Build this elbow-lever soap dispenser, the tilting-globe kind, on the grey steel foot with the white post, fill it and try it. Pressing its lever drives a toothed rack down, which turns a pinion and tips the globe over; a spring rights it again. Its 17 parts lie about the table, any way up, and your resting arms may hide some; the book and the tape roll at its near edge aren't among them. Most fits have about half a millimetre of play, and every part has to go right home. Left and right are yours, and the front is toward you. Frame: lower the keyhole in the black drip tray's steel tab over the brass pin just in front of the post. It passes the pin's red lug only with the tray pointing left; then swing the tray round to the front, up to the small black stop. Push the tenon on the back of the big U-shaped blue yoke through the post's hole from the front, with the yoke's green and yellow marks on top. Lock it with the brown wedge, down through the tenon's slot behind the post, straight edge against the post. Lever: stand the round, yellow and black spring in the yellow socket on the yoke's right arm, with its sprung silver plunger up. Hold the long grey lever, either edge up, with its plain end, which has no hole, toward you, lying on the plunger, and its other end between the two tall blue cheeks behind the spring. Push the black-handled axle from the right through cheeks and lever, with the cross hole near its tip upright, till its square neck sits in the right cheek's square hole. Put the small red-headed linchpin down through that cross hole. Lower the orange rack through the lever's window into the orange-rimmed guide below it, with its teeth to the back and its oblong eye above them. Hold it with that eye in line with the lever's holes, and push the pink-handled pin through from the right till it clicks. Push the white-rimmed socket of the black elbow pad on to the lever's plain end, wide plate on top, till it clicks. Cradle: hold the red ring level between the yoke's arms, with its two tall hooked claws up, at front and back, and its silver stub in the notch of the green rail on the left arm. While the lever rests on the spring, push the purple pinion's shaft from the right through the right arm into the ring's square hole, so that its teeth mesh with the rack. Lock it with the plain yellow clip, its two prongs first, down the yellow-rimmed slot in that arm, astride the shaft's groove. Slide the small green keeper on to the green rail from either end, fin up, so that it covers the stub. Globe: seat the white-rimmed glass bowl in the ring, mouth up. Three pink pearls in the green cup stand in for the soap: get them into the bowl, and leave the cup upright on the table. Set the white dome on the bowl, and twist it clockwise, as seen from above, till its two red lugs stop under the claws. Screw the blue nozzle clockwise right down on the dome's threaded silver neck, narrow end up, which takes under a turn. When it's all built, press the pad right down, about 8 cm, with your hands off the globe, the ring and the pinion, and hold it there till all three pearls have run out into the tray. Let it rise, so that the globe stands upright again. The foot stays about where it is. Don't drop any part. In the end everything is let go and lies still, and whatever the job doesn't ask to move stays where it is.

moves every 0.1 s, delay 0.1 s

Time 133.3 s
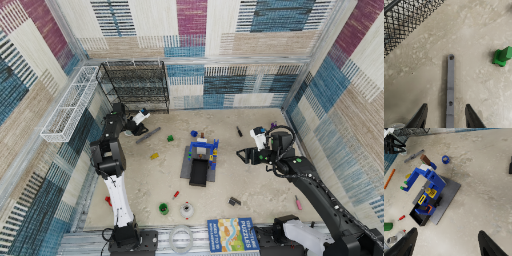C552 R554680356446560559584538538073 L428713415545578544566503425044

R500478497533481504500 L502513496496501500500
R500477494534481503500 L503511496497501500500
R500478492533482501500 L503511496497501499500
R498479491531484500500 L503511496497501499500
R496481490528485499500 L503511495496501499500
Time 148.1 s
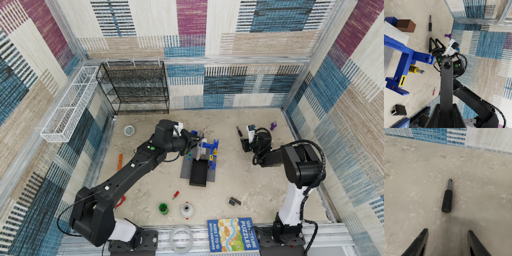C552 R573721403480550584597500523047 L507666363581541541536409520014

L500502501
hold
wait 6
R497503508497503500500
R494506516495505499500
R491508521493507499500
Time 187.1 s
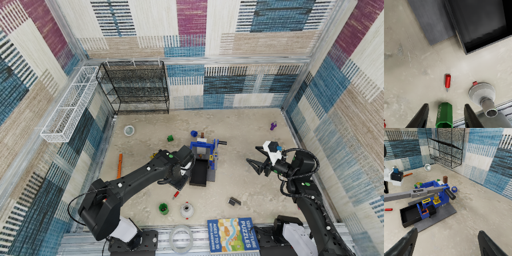C552 R560674351426520565566502575073 L479709329503600507584502445042

L495521489492503504500
L495520490493502504500
L496519491493501504500
L495519491493501504500
L495519491493501504500
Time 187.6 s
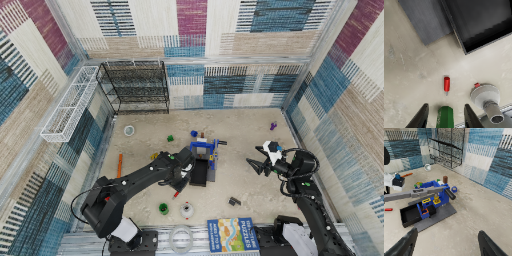C552 R560674351426520565566502575073 L479713329503600506582501443042

L495516490493501504500
L495512490494501504500
L495510491494501504500
L495510490493500504500
L494510490493500504500
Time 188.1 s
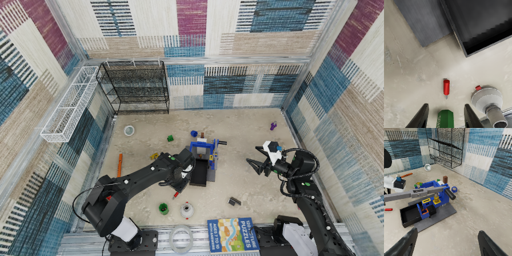C552 R560674351426520565566502575073 L479715329503600506582501443042

L494510490493500504500
L494508490494500504500
L495505492496500503500
L496502495497500502500
L498501497
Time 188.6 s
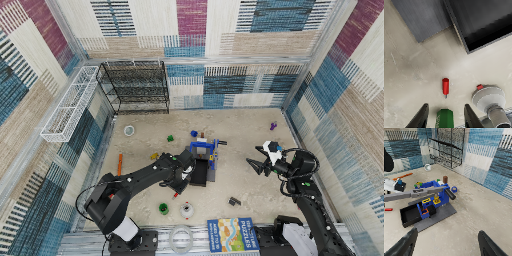C552 R560674351426520565566502575073 L478717327500600502582501442042

hold
hold
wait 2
L500508501
L499516501501499499500
L498524501
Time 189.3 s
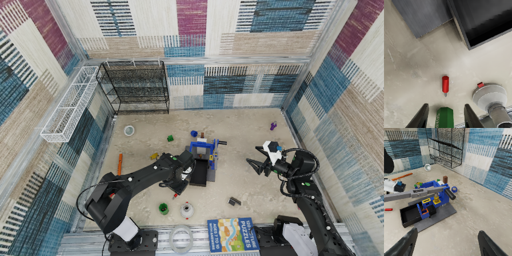C552 R560674351426520565566502575073 L477719326499600500582500443042

L499524503502499498500
L502518506503499498500
L504509507504499497500
L505503507504500497500
L504506506503500498500
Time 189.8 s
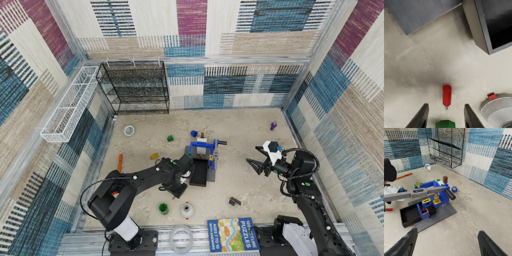C552 R560674351426520565566502575073 L476725325499600500582500443042

L503509505
L502511504
L501509503
L501507503
L502507504
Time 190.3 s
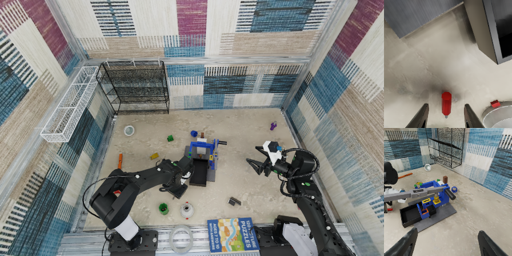C552 R560674351426520565566502575073 L476728325499600500582500443042

L501509504
L501510503
L501508503
L502504503
L502502503
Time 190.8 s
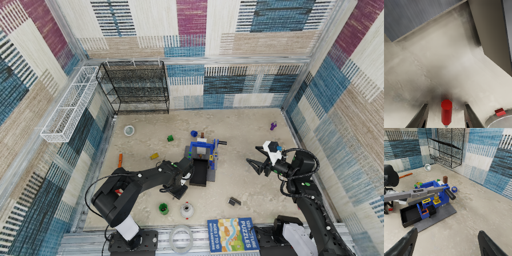C552 R560674351426520565566502575073 L476731326500600500583500444042

L501502503
L501502503
L502502503
L502502503
L501502503
L501502503
L501502503
L501502503502500499460
L502502503502500499460
L501502502501500499480
L501502502501500500490
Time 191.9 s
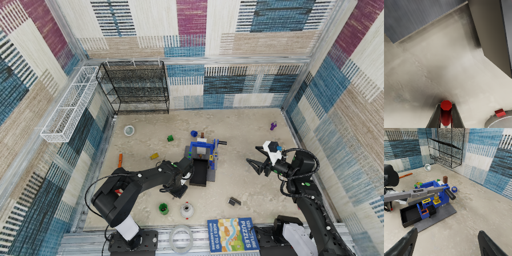C552 R560674351426520565566502575073 L476731326500600500583500444011

L501502502501500500490
L501502502501500500490
L501502502
L501502502
L501502502
L501502502
L501502501
L502502502
L501502502
L501502502
L502494502
L502487502
L503479503
L504472504502500498490
L508466506504502495490
L510463506506503493490
L514462507509506489490
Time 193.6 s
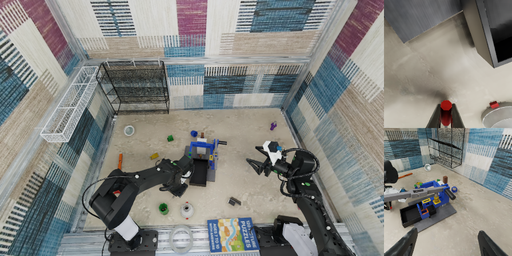C552 R560674351426520565566502575073 L477726326501600501582500443011

L518462507511508486490
L523461508513510483490
L524462508515512482490
L525464507516513482490
L525465505517513482490
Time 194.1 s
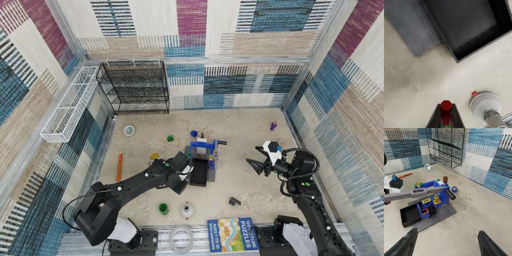C552 R560674351426520565566502575073 L482715329518597514577495436011

L527463505518514481490
L528461506519514480490
L529458507520514480490
L530456508521514480490
L531453509522514479490
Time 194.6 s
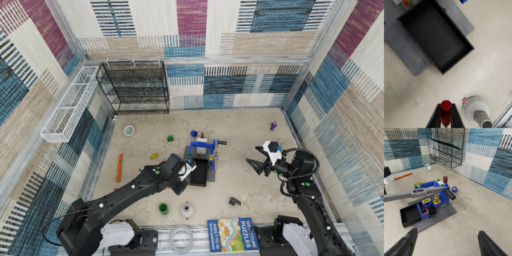C552 R560674351426520565566502575073 L489705331540587529565495424011

L531450511523513479490
L532445514524511478490
L534441517525510477490
L535436521525509476490
L536432524525508476490
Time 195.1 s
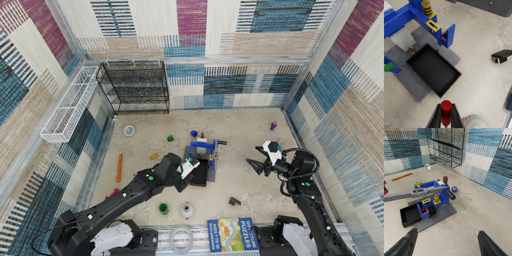C552 R560674351426520565566502575073 L496694335558571540557500418011

L537427531525506474490
L530439525520504479490
L531434531521503478490
L533427542521500476490
L528431537519500478490
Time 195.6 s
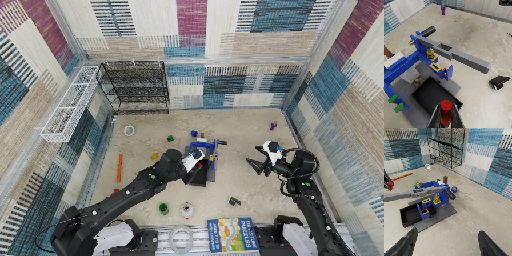C552 R560674351426520565566502575073 L506684343571553547553504415011

L529426543519498476490
L521436529516499480490
L522437534515499479490
L521439536515499478490
L522437542515498477490
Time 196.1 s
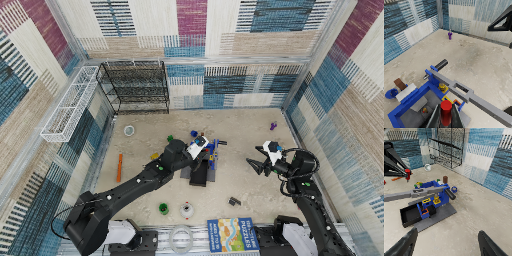C552 R560674351426520565566502575073 L513675356576537554556505418011

L518441532514499480490
L517444533516499479490
L517447536517499477490
L518452540517498477490
L513463530515499480490
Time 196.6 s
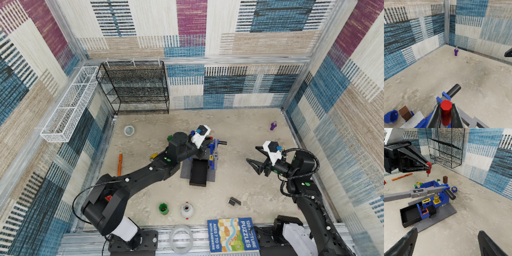C552 R560674351426520565566502575073 L520674372577522560561501421011

L509464517515500482490
L506464509515501484490
L504470505513501487490
L502475502510501490490
L501479501509501492490
